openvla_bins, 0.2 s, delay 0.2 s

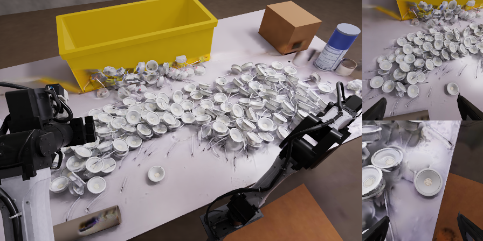R 625 46 923, 40 27 87, 61 63 -48, 91. L -289 22 579, -12 -11 99, 98 -14 10, 91. Camera 874, 0 -61 -79

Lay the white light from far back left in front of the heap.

130 130 134 128 127 128 255 128 128 128 128 128 128 255
